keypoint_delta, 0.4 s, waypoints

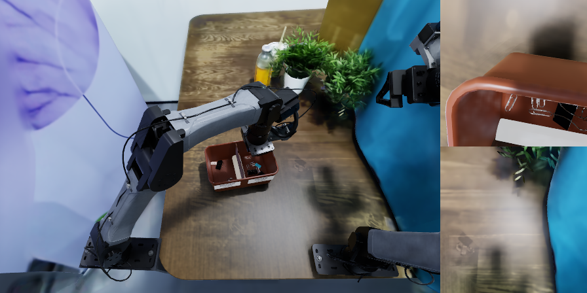R 373 345 337, 2 87 49, 100 0 -3, 89. L 81 581 369, 0 99 16, 27 16 -95, 8. Camera 667, -4 84 55, 100 4 0

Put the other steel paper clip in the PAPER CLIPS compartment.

R501499500493500499502501501 L501545499490500501492501493
